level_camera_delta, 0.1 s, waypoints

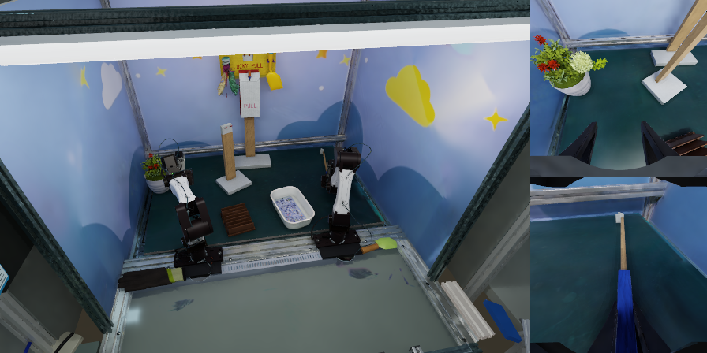R 350 1027 1270, 3 48 88, 100 0 -4, 18. L -369 840 1051, -6 58 82, 100 0 7, 59. Camera 1051, 0 62 78, 100 0 0

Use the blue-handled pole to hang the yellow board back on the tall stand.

R502507497500502500483 L501500500501500501501
